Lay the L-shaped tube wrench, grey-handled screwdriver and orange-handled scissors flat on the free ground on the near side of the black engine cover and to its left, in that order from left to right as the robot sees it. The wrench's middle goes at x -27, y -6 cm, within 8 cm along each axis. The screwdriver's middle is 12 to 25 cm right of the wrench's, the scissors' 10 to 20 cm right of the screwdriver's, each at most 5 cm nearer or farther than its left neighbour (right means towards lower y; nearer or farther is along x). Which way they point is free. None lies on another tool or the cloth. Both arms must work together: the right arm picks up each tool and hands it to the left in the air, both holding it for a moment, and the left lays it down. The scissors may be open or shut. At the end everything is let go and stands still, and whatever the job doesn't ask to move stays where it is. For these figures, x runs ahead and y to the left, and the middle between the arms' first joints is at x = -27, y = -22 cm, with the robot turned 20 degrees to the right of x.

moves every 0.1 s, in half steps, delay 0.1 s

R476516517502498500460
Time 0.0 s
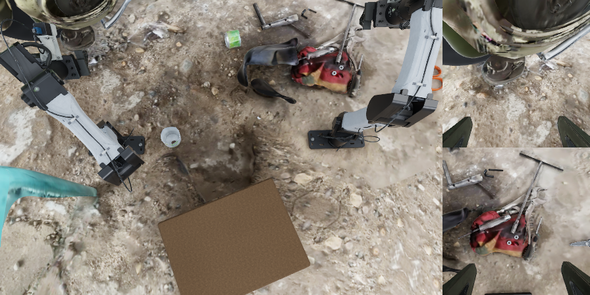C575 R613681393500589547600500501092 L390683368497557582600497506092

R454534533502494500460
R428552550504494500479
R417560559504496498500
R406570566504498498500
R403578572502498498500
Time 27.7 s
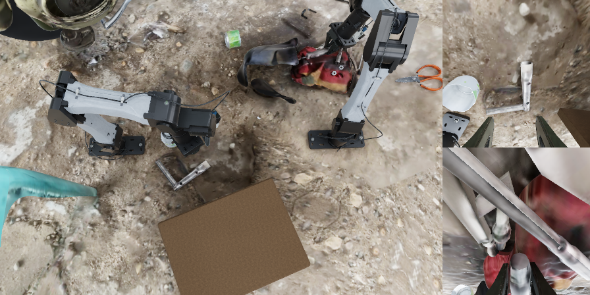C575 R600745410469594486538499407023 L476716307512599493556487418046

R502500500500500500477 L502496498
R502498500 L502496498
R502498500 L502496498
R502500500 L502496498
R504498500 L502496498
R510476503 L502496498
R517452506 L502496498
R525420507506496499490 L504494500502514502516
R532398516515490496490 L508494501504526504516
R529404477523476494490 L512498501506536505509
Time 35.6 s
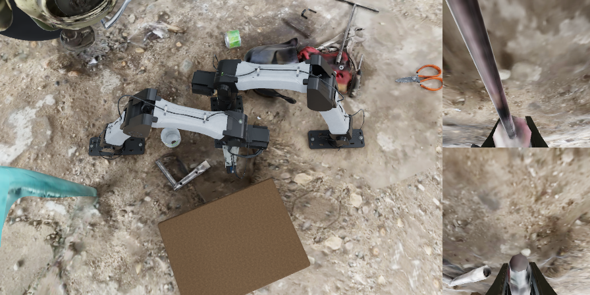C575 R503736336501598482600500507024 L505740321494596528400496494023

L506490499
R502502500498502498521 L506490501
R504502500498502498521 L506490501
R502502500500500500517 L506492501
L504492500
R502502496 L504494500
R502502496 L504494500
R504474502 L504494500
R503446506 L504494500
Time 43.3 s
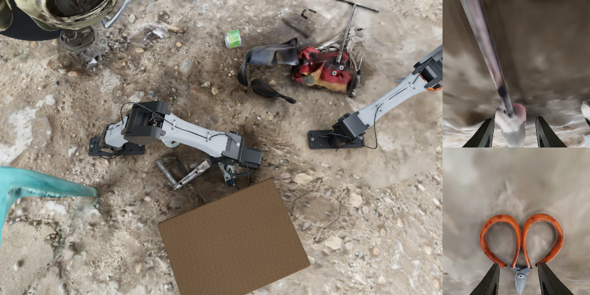C575 R702747387496600500508500400043 L497754312487595529405497469046

R508552503 L510434483
R498552498 L515392472495500491500
R494550495 L524364464494498481500
R496532496 L489356473483498470500
R496520496 L458352483473498455500
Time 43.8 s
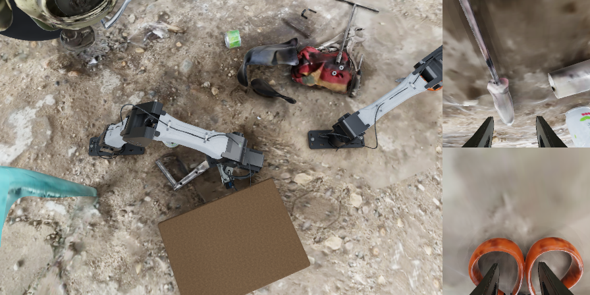C575 R703754387497600500508501400043 L495741308485595528405494470046

R496514496 L426358496469498452500
R496514496 L413378500468500458500
R496514496 L419410501472502467500
R496514496 L427430502473506473500
R496514496 L457452503482504482500
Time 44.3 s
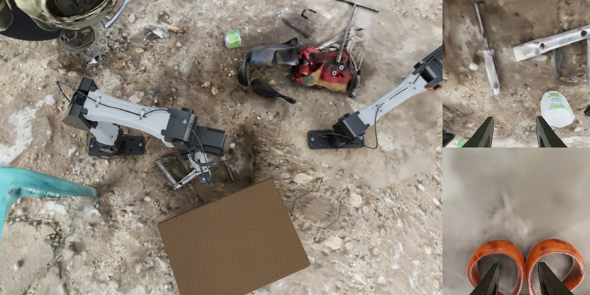C575 R703754387497600500508501400043 L478719307510599510406513470046

R496514496 L482468502489502489500
R496514496 L498486502495502493500
R496514496 L499490506
R496514496 L501488506
R496514496 L501486506497500494500
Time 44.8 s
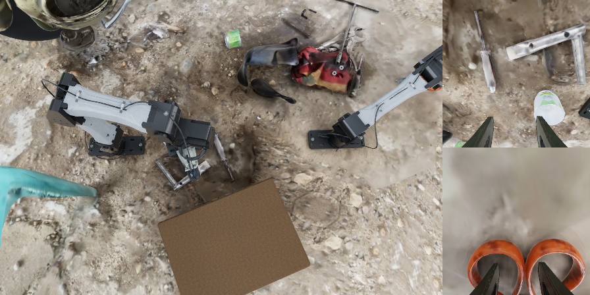C575 R703754387497600500508501400043 L476717307513599506406515470046

R496514496 L501486506497500494500
R496514496 L501484508
R496514496 L503484508499500494500
R496514496 L503484508499500494500
R496514496500498504460 L503484506499500494500
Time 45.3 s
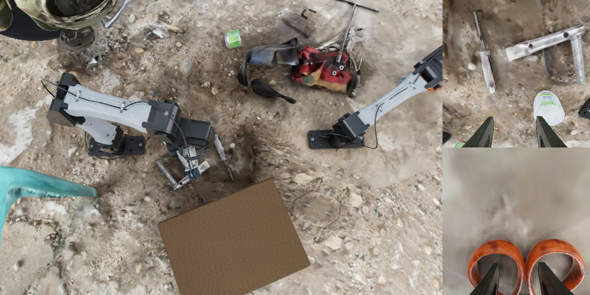C575 R703754387497600500508501400043 L476718306513599505406514470046

R496514496500498504460 L503484506499500494500
R494514497500498504480 L503484506499500494500
R494514499500498504485 L503484508499500494500
R492514499500498504485 L503484508499500494500
R492514499500498504485 L503484506499498494500
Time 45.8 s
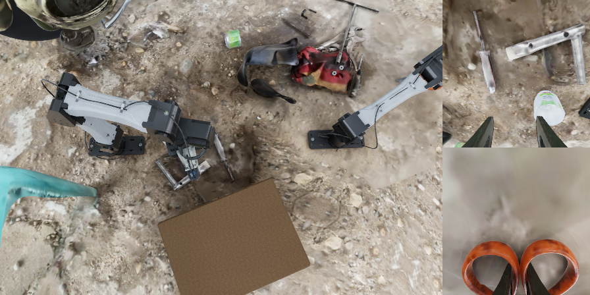C575 R703754387498600500508500400015 L476718307513599505405514471046

R492514499 L502484504499500494500
R492514499 L502484504499500494500
R492514499 L502484504499498494500
R492514499 L502484504499498494500
R492490499 L502484504499498494500
R492464499 L502484504499500494500
R496426500 L502484504499498494500
R511390509504498496490 L504484504499498494500
R489378511509480489490 L504486504
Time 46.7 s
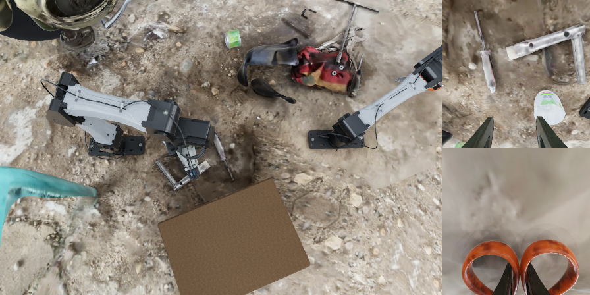C575 R700747385491600496508497400015 L476717307514599505406515471046

R455384505510462487490 L504486504
R409392490505444491490 L504486504
R388384490506432487490 L504486504
R380390493508424483490 L504486504
R379404488508422483490 L502488502
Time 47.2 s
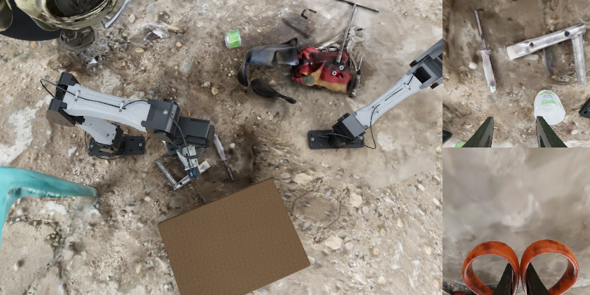C575 R683731382495600496537498407015 L476717307514599505406515470046

R379422482506420487490 L502490500
R381434481506420487490 L504494500
R383446481506418487490 L504496500
R383452481508416487490 L504496500
R383460481507416489490 L504496498
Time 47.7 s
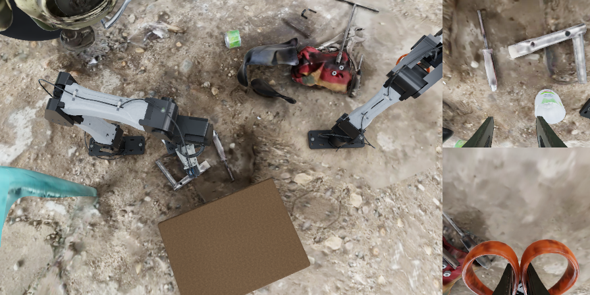C575 R657721377502600498577497436015 L476716308515599505406516470046

R385466481507414489490 L504496498
R385476481507414489490 L504496498
R388482479507414489490 L504496498
R390486480507414491490 L504496498
R392488478507416491490 L504496498
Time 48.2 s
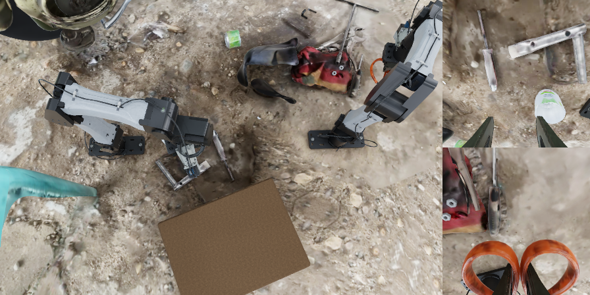C575 R633718373506600504599494486015 L476716308515599505406516470046

R392492474507416493490 L504496498
R391494470505416494490 L504496498
R393494466505418494490
R395494464504418496490
R400492461504420496490 L501504508500484504516
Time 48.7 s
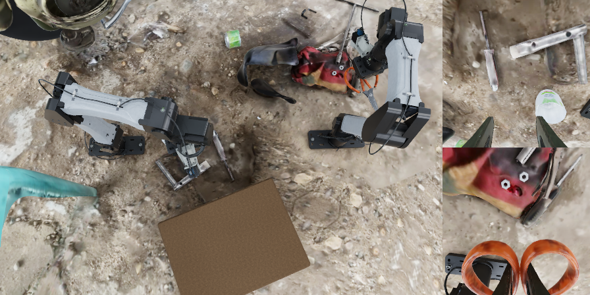C575 R610718367506599510590491542015 L476716307516599505406517470047

R402492459504422498490 L500508518499470506516
R404494455502422498490 L499514528501454510508
R407494453502424498490 L498522532500444514500
R409494450500426498490 L500526536500436516500
R411492448500428498490 L502524540500430514500
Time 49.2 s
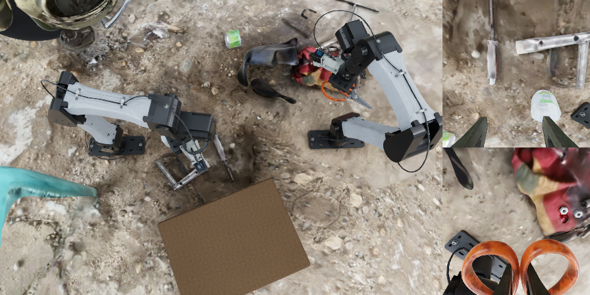C575 R588717358500599512550489586015 L477716311511599506416513447060

R413492448500430498490 L501524542500424514500
R415492448500430498490 L501526544500420516500
R415492452500430500490 L503526547498414516500
R412490456500430502490 L503528547496410516500
R410490460500428504490 L503526543494408515500
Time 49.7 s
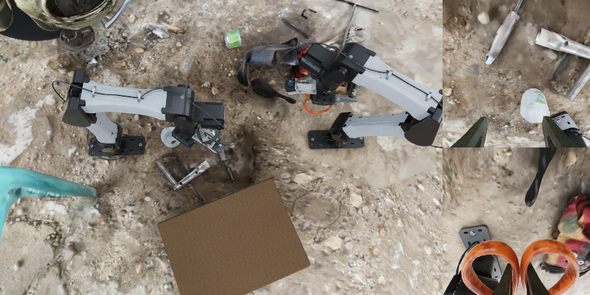C575 R570720346500600508495492600015 L478720321498600507456505410060

R406488457499422506490 L504526539492408515500
R406490455497418506490 L506526535490408513500
R406492455497416506490 L506526535489408513500
R407494453496414504490 L508524533487408513500
R409496452494412503490 L509524531487408511500
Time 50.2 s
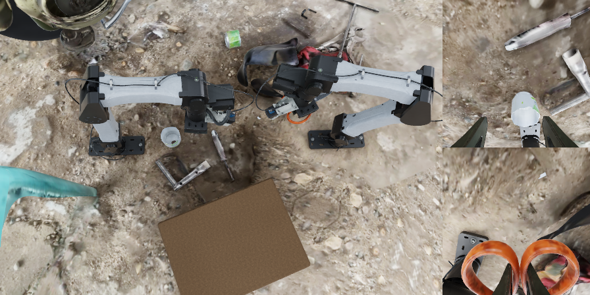C575 R555723339500600507450494586015 L480723329492600498507499400060

R409498450494412503490 L511524527487408511500
R409500450492410503490 L513522526487408511500
R409500450492410503490 L519522526487408509500
R409502450494408503490 L523520525487408509500
R413502450494410503490 L526518523487406509500
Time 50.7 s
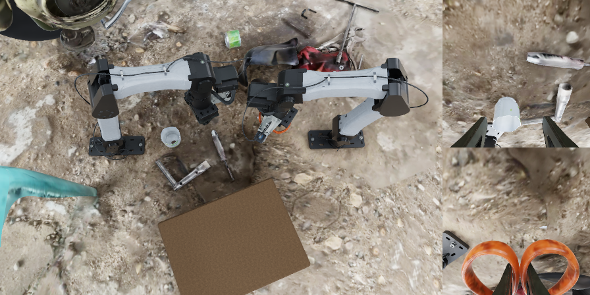C575 R539728331503600504412501547015 L483725336494599486560493420060

R415502450494412501490 L534516522487406509500
R421502455494418501490 L540514517489406511500
R424502457494422503490 L547512513489406511500
R432500460496430504490 L556506506490406513500
R436498463496434504490 L562502503490406515500
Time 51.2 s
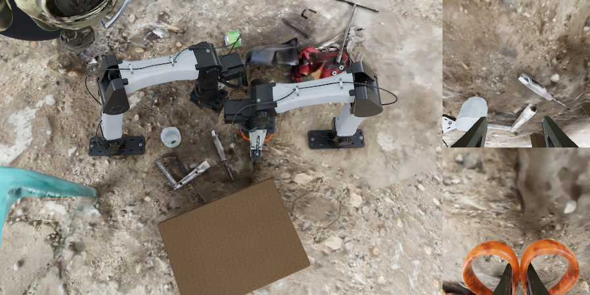C575 R526734324507600504400508497015 L494724341505598480595490471060

R440496465496440504490 L564504501490408517500
R443496467498444504490 L561510497488410521500
R458490477497460506490 L555524492488416519500
R472484485497474506490 L554534486488422519500
R479480490497486508490 L532556479490446517500
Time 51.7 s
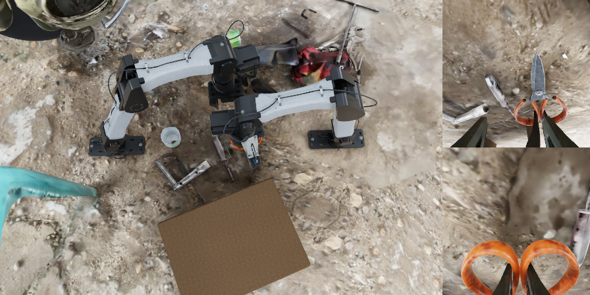C575 R520737320508600504404509473015 L506723342510597478598494518060

R479480490497492508490 L519576476492466513500
R483480490497494508490 L501582476494482513500
R483482490497494508490 L485584474494490517500
R483480490497494508490 L482560478496496516500
R483480490497496508490 L482542484496498514500
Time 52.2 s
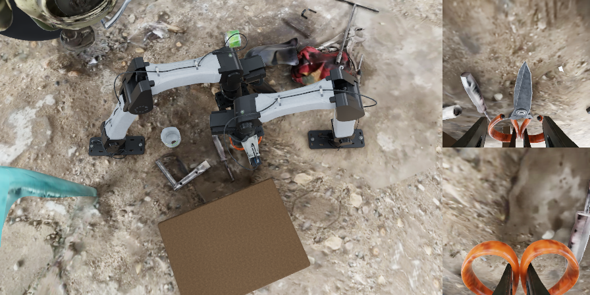C575 R520736320508600504405509471015 L511732340513597478594495532060

R483480490497496508490 L483532486497500512500
R483482490497496508490 L483530488499500512500
R483482490497496508490 L483530488499500512500
R483480490497496508490 L483530488499500512500
R483480490497496508490 L483530488499500512500
R483482490497496508490 L483530488499500512500
R483480490497496508490 L483530488499500512500
R483480490497496508490 L483530488499500512500
R483482490497496508490 L483530488499500512500
R483480490497496508490 L487524490499500510500
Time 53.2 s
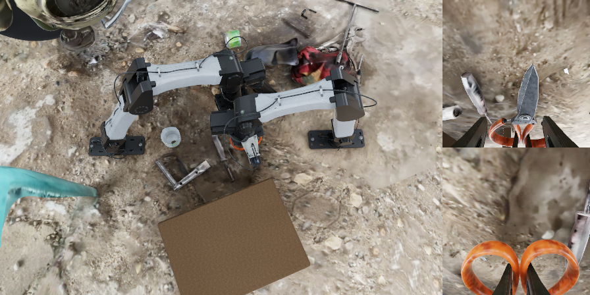C575 R520736320508600504405509471015 L510734339510597477594498533060

R483480490497496508490 L490518497499500506500
R483480490497496508490 L494514499
R483482490497496508490 L496512502
R483482490497496508490 L498508502
R487484492497496506490 L498508502
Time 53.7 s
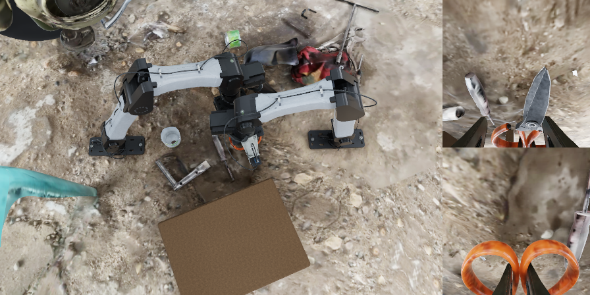C575 R519736320507600504405508471015 L509735338509597477594499533060

R487484492499496506490 L498508502
R487484492499496506490 L498508502
R487484492499496506490 L498508502
R487484492497498506490 L498508502
R487484492497498506490 L498508502
R487484492497498506490 L498506502
R487484494497498506490 L500504502
R489484495499498506490
R492488495
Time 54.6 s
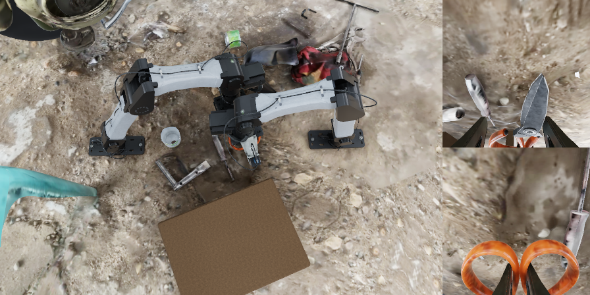C575 R518735320506600504405507470015 L509736338508597476594500533060

R494490495
R494492495
R494492495
R494492495 L508506503
R494490495 L515514506
R494492495 L515512506500500500460
R494492495 L513500506502500498460
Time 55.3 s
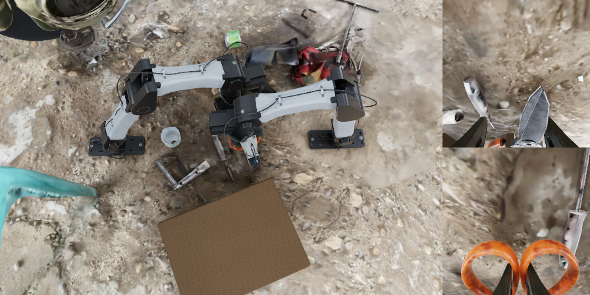C575 R517735319505600504405505469015 L510740338506597476594502533033

R496492498 L513484506503502494460
R502494500 L508484503502502496477
R502494500 L508484503502500496478
R502494500 L508484505502500496478
R502494500 L508484505502500496478
R502494500 L508484505
R502494500 L508484503
R500494500 L508484505
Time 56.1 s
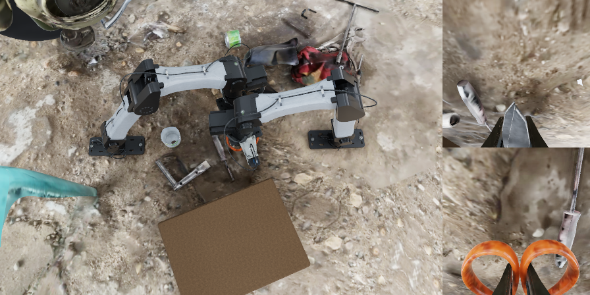C575 R517735319504600504405505469015 L510739338507597476594501533023

R500496500 L506486503
L506488503
L504488502
L506488503
L504488502
R500498498498500500529 L506488503
R500498500498500500529 L506488503
R498498500500500500521 L504488502
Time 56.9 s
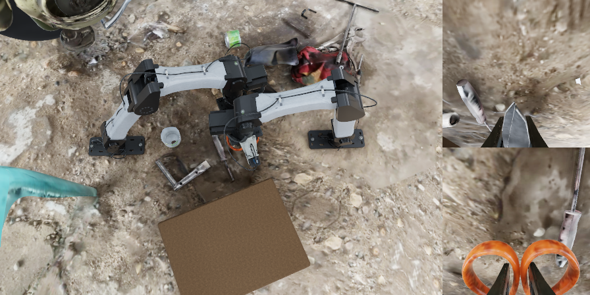C575 R517734319505600504405506469043 L510739338507597476594501533023

L506486503
L506486501
L506486501
R498470498 L506486501
R498440498 L506486501
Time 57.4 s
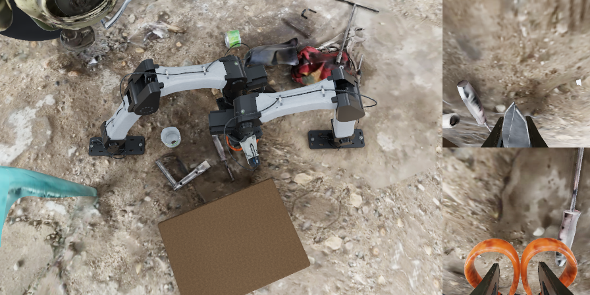C575 R518733319506600504405507469043 L510740338507597477594502533023

R513422495495514508500 L500498498
R531422495492530513500 L492512495
R558432500490548517500 L456502481499498494490
R572438502486560521500 L425478467497496492490
R587460514486566519500 L400432457498492482490
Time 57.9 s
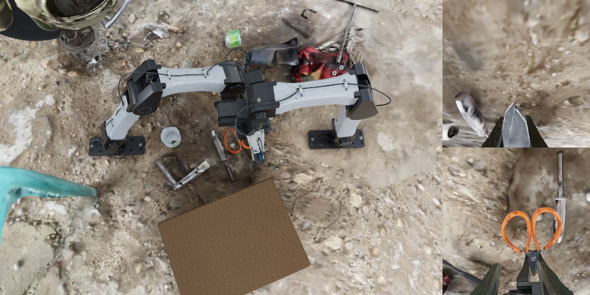C575 R526715319494600501401495489043 L501746336504597476594505534023

R586478526484570514500 L395404450501490474490
R578486541486572515500 L414414438499488476490
R573488548486570515500 L440438427496486479490
R568492556488568515500 L522486446495488491490
R564494559490566515500 L586518471494490501490
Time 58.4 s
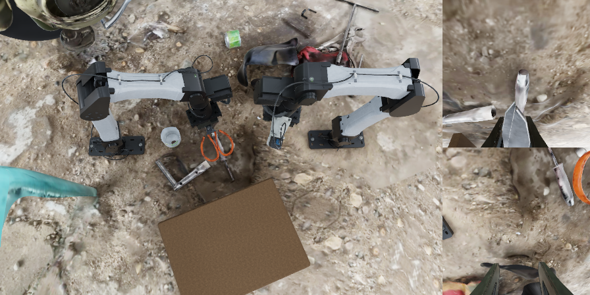C575 R540708328481598502406482529043 L488735326515596478592494538023

R556498559492560513500 L633534495495492506490
R550500558495554511500 L644538504496494504490
R542504553495548509500 L636526505498496500490
R539508551497544508500 L624518504500496500490
R533510546497538506500 L610514502
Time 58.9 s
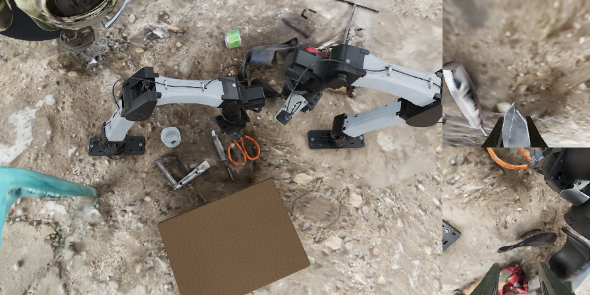C575 R550703341471595509426472561043 L515747327508597477591502542023

R530510542498534504500 L600516503500498498490
R519514526498522502500 L570518502
R511518513498512500500 L552524502
R506522505496506498500 L528520497
R506522503496504496500 L521514496
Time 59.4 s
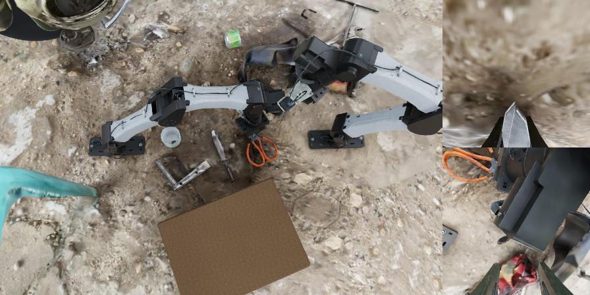C575 R553702346469594514436469570043 L527755328507597477590504542023

R506522501496502496500 L513512495
R504522500 L505512494
R504522500 L499512494
R504522500 L499512494
R504522500 L499512494
R504522500 L499512494
